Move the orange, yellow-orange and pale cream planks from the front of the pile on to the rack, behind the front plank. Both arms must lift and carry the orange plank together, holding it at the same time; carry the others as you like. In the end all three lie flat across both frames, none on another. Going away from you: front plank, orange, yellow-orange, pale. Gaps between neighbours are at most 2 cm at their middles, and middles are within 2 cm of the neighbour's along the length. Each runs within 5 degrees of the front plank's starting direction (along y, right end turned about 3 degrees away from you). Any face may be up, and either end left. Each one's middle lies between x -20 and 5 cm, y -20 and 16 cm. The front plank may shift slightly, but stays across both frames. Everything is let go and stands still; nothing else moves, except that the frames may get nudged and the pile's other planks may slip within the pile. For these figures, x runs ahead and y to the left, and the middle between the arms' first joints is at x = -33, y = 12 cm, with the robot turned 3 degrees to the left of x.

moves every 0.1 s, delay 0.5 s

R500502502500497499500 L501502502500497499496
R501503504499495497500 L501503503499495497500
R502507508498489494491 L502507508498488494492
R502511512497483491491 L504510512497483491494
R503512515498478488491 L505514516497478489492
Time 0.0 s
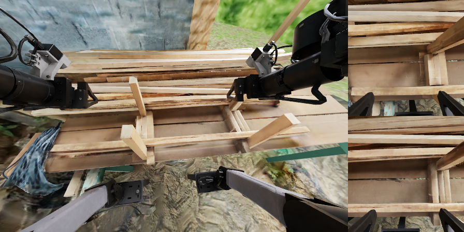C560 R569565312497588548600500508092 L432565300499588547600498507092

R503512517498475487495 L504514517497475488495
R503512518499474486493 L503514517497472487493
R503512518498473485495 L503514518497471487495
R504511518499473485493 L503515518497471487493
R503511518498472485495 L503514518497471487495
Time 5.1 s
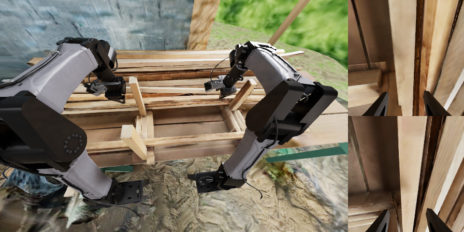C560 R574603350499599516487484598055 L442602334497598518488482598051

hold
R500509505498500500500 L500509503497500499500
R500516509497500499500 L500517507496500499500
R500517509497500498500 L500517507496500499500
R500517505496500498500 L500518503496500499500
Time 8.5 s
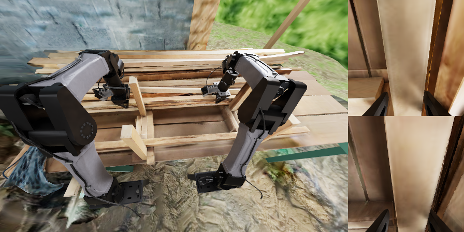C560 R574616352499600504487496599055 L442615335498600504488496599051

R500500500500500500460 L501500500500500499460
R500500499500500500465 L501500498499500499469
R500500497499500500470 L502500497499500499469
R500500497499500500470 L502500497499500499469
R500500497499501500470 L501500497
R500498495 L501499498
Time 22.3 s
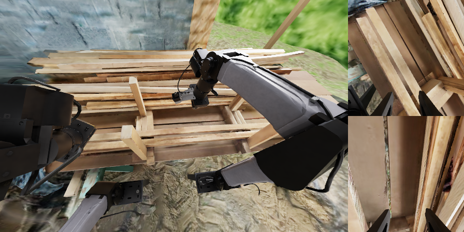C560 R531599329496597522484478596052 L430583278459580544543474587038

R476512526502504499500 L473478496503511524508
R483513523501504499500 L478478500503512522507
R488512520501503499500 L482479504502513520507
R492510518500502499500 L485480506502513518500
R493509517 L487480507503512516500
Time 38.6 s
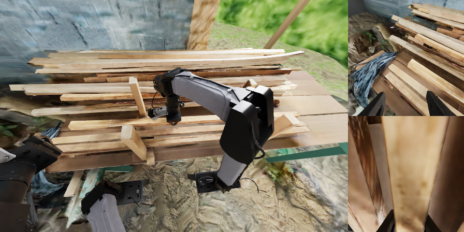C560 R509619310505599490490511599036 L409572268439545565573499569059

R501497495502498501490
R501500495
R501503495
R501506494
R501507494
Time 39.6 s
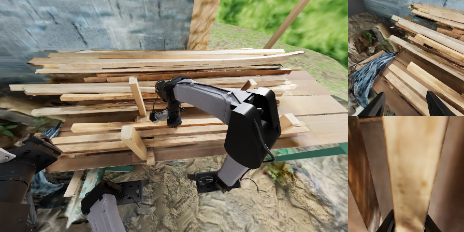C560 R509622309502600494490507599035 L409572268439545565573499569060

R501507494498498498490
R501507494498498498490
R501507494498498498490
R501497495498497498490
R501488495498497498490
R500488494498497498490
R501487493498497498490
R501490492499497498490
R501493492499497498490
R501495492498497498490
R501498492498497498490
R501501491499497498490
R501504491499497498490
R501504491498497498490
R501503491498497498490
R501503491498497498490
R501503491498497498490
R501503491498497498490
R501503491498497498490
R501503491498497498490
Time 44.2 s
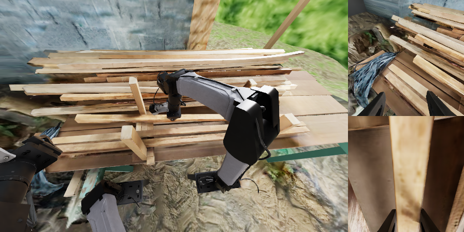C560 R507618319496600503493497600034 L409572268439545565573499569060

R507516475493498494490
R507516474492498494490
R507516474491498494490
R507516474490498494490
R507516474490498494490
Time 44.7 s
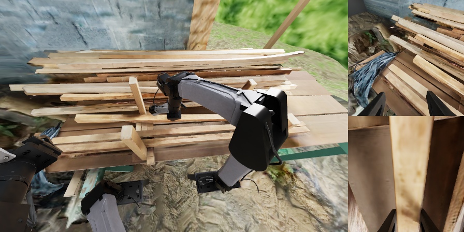C560 R507618318496600508493492599034 L409572268439545565573499569060

R507516474490498494490
R507517474489498494490
R507516475489498494490
R507516475489498494490
R507516474489498494490
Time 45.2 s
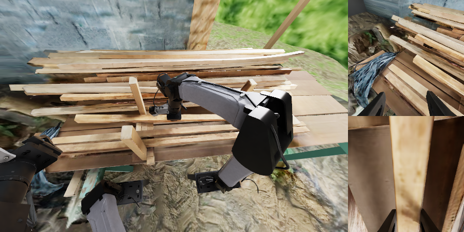C560 R507618318495599511493489599033 L409572268439545565573499569060

R506513480489499494515
R505510485490499494515
R504508489490500494514
R502498495494500496500
R500489500497501498500
R499485503
R498486504
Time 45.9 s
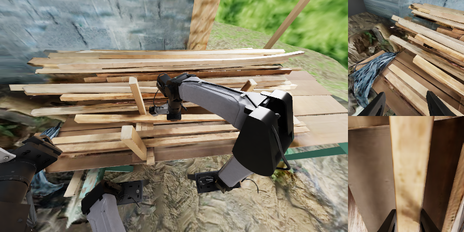C560 R508620317497600508493492599047 L409572268439545565573499569060

R498491502495500500500
R500496500490500499500
R501496499491500499500
R502494498493500499500
R503490495496499499500
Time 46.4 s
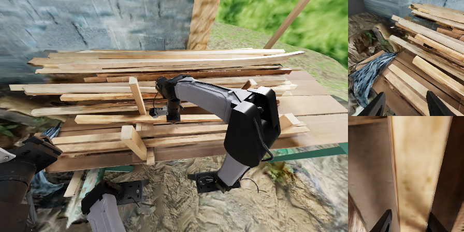C560 R507622317500600504494496600047 L409572268439545565573499569060

R501489497
R501490498
R501490499
R501490499
R501490499
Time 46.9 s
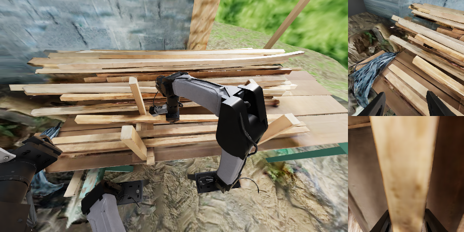C560 R507623318500600496496504600047 L409572268439545565573499569060

R501490500
R501490500
R501490500
R501490500
R501490500
R501492499
R501495498
R501498498
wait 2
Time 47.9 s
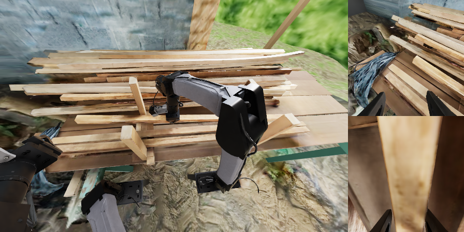C560 R507622318500600495496505600047 L409572268439545565573499569060

hold
hold
R500500500500499500460
R500500500500499500460
R500500499500499500466
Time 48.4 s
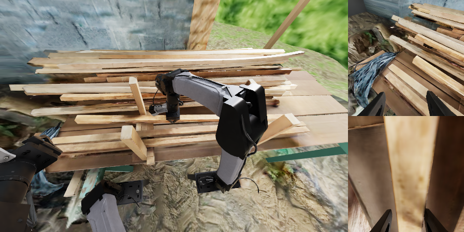C560 R507621317501600495495505600047 L409572268439545565573499569060

R500500499500499500466
R500500499500499500466
R501493499
R502485499
R502480495500498500490
R502475492500497501490
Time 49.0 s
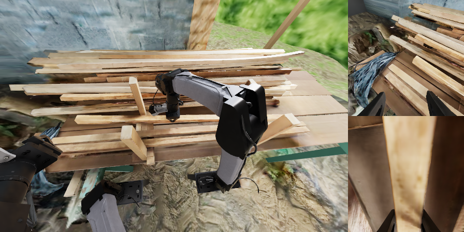C560 R507620318501600495495505600034 L409572268439545565573499569060

R502478487500496501490
R501480484501495501490
R500481483502496502490
R500481484502496502490
R500481483503497503490
R500481484503497503490
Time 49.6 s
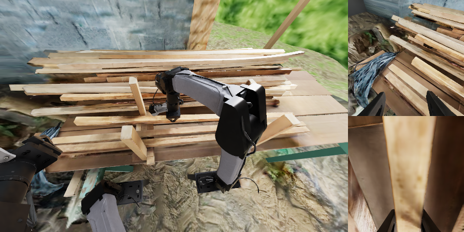C560 R508619316502600492493508599034 L409572268439545565573499569060

R500482484503498503490
R499482486504498503490
R499484488504498504490
R499486490504499504490
R498485494505499504490
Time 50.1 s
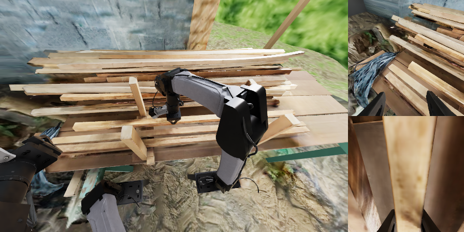C560 R508619313504599490490511599034 L409572268439545565573499569060

R497485496506499504490
R496484497506499504490
R497484497506499504490
R497484497506499504490
R497484497505500504490
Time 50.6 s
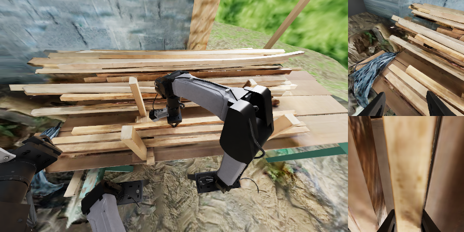C560 R509619309504599488489513599034 L409572268439545565573499569060

R497484498505500504490
R497484497505500504490
R496481494505501504490
R495479491505503505490
R496479489505502505490
R496479487505502505490
R497483489505502505490
R497486492505502504490
R497492494505501504490
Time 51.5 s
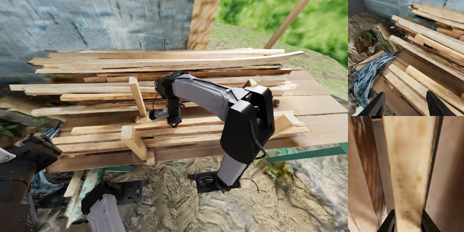C560 R509619309504599488489512599034 L409572268439545565573499569060

R496496496505501504490
R496495496505501504490
R497494496505501504490
R497495496504501503490
R498497496504501503490
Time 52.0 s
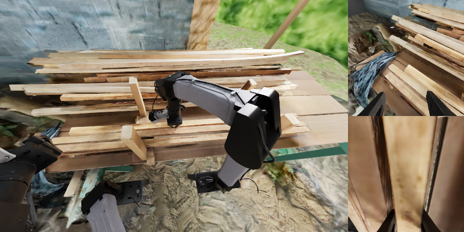C560 R509618307503599488490512599034 L409572268439545565573499569060

R498497496504501502490
R498500496504501502490
R498502496503501502490
R498503497503501502490
R498503497503501502490
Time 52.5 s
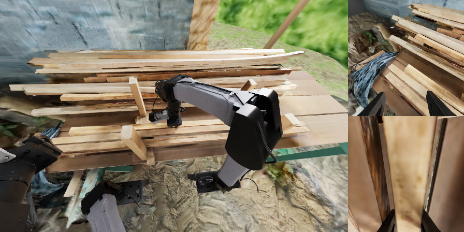C560 R509620307501599490490510599034 L409572268439545565573499569060

R498503497
R498503497
R498503496
R498503497
R498503497
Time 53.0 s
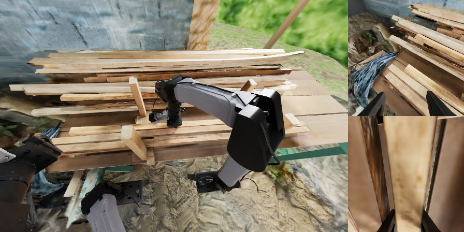C560 R509620307501600491489509599034 L409572268439545565573499569060

R498503497
R498503497
R498503497
R498503497
R498503497
R498503497
R499502499501501501514 L500501505500498498500
R500501502501501501506 L500501510501497495500
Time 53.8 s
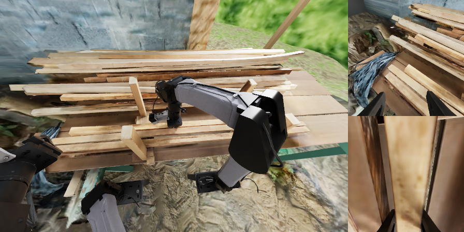C560 R509620307500600493489507599034 L409572268439545565573499569060

R501495501502501502505 L498503522502493489500
R502488498503501503500 L492504528503487484500
R502474497505500505500 L489503533504483482495
R502459497508500506500 L487501531505479482495
R502456497508501507500 L487496523507480486500
R503452503508501506510 L488494524508481487500
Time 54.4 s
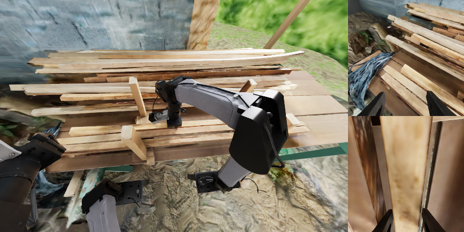C560 R508620307499600494489506599042 L411573270442546567575497566060

R502450511507501505510 L490495527508482486500
R502455513507500504506 L492495527507485487500
R506462523508500504511 L493498528506486487500
R509472529509500504511 L494499527506487487500
R509475537511500504506 L496498528506487486500
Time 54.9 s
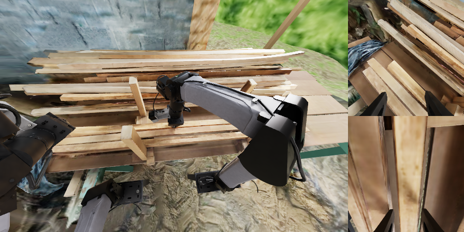C560 R508613307495600499489501599042 L411577284447560560564482574055

R507480543513499505506 L496497528506487486495
R505485547513498504506 L497499528505488486495
R503489552514498505500 L499502527504489485500
R500491544513499504500 L501504520503492488500
R499492546513499504500 L502506520502492487500
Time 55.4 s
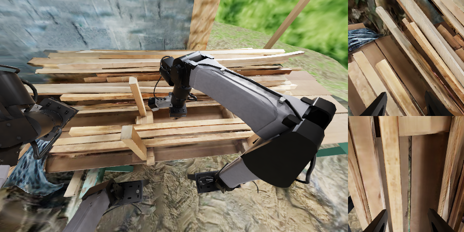C560 R509599315488599508491491599060 L409579295450567555548469582055

R499492549513498504500 L503507521502492485500
R501492558514499504500 L502507526502491484500
R501494547512499504500 L504508518500493486500
R500497546510499503500 L505510518500493485500
R499499547509498503500 L505510520500493484500
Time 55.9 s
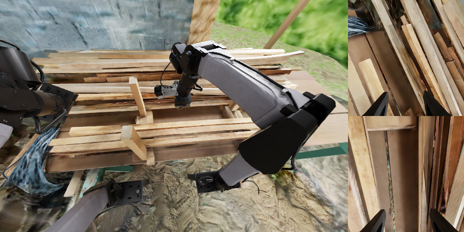C560 R513596328484597518492481598065 L407578306453571553532458585051

R499501555509499503500 L504511525500492483500
R501511553506499502500 L504514530500491480494
R500517549503499502500 L505515532500489478494
R498514538 L505513525499491481500
R497512527501499502500 L505515526498491480500
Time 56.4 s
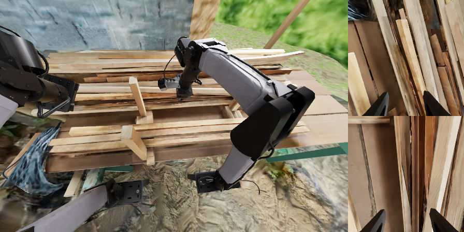C560 R515596342482595525491473596065 L407579316459574553518450584051

R497509518499499501500 L505517528498491478500
R497503514 L505516521497493482500
R499501509 L505525520492497484500
R501501504 L506529518488500486500
R501499504 L504527518488501488500
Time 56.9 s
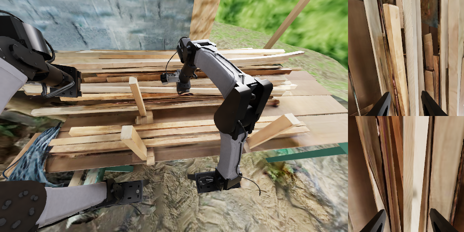C560 R515603359481595527492471595065 L406580330468578553499443582045

R501499505 L505531512486503490500
R501500505 L506531504485505492500
R501500505 L505528503486505494500
R501500505 L505527501486506495500
R501500505 L505526499486506495500
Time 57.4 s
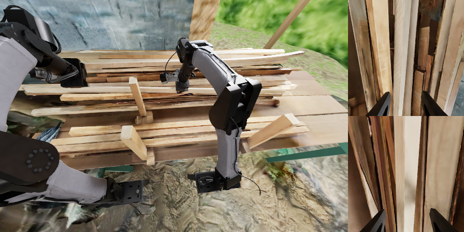C560 R514604362481595526491472596065 L406583343479582552487444582045

R501500506 L506524497487506496500
R501500506 L506523495488506496500
R501500505 L507523494488506496500
R500501504 L507523497488506496500
R500501504 L506524497488506496500
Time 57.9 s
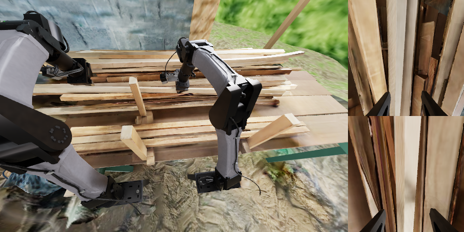C560 R514604362481595526491472596065 L406588349484587546486452587045

R500501504 L507523495489505496500
R500501504 L508521491489504496500
R500501504 L507518490490503497500
R500501504 L507517491492503497500
R500501504 L506518492492503497500
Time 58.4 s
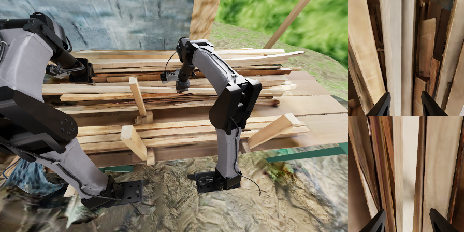C560 R515604362481595526491472596065 L405590352486589543489456589045

R499500503 L506518492492503497500
R499499502 L506518492492503497500
R499498502 L506518492492503497500
R499498502 L506518492492503496500
R499498502 L506518492492503497500
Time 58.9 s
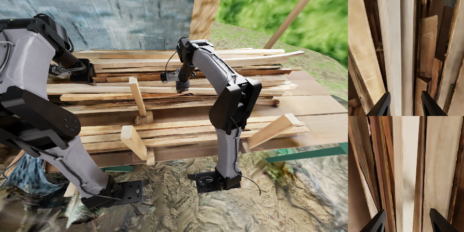C560 R515604362481595526491472596065 L406591352487590541490458590045

R499498501 L505517493492502497500
L505516493493502497500
L504515494493502497500
L504513494494502498500
L504513495494501498500
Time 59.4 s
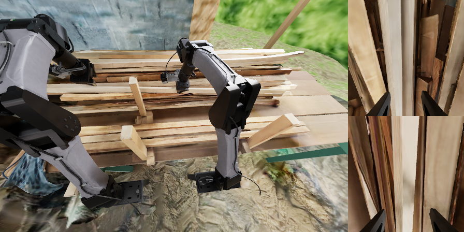C560 R515605363481595526491472596065 L406591352488591540491459591045

L504512495495501498500
L504512495495501498500
L504512495495501497500
L504512495495501497500
L504512495495501497500
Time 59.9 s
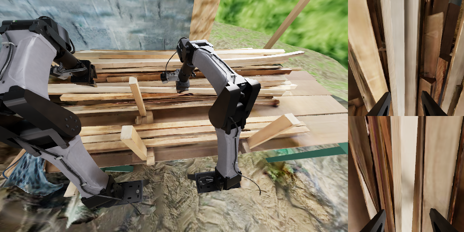C560 R515604363480595526491472596065 L406592351489592539491460591045

L503512495495501498500
L503512495495501498500
L503512495495501498500
L503512495495501498500
L503512495495501498500
L504515496494501499500
L505519496494502500500
L504526498493502500500
L502529498492501499500
L498525501494501499500
L497524501494500500500
L497520501495500500500
L497516500496500500500
L497514500497500500500
L497513501
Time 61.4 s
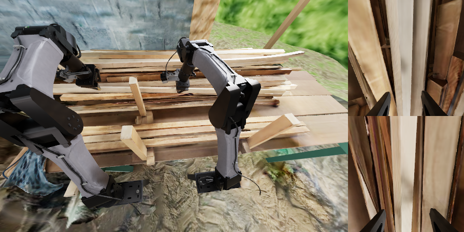C560 R515604363480595526491472596065 L408598351491594533492466594045

L497513502497500501500
L496516503497500500500
L496515503497500500500
L497512502
L497512502
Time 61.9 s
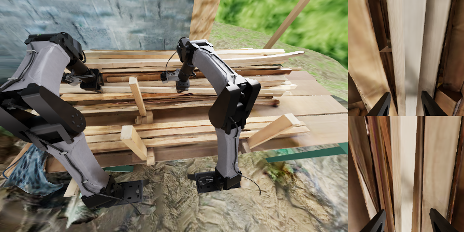C560 R515604363480595526491472596065 L408604351493595529492470595045

L497512501
L497512501
L497512501
L497512501
L497512502
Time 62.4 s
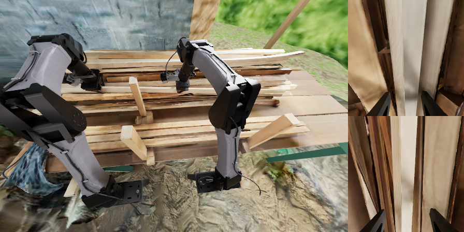C560 R515604363480595526491472596065 L408605352493595529492471595045

L497512501
L497512501
L497512501
L497512501
L497512501498500501460
L497512501498500501460
L497510500498500501472
L497511500498500501472
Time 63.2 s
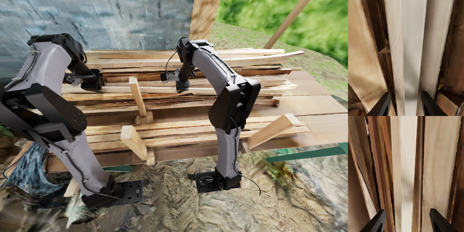C560 R515604363480595526491472596065 L408605352493596528492471595045

L497510500498500501473
L498504498
L498497497499500501490
L499484495501500501490
L499472492503500501490
L500460490505501501490
L501449488506501501490
L502445490508501502490
L502446490508502502490
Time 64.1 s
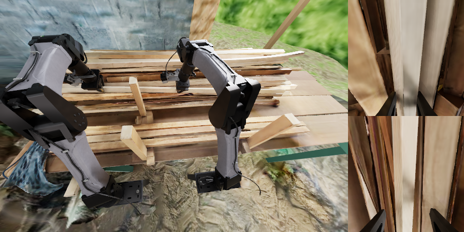C560 R515604363480595526491472596065 L408605352493596529491471595029

L502460489506502501490
L501466490505501501490
L500472492505501501490
L500472493506502501490
L500472495506502502490
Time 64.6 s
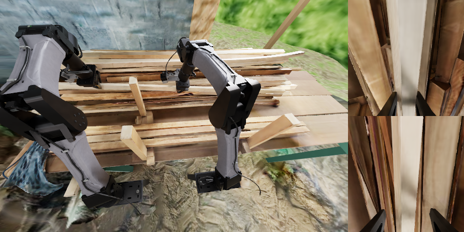C560 R515604363480595526491472596065 L408597351492595531491469595026

L500472495506502502490
L500472495506502502490
L500472495506502502490
L500472495506502502490
L500472495506502502490
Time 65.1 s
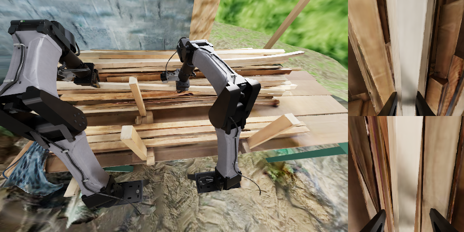C560 R515604363480595526491472596065 L409596350493595530491470595026

L500472496506502502490
L500475497506502502490
L500484499504501501490
L500495500
hold
L500502502
L500502502
L500502503
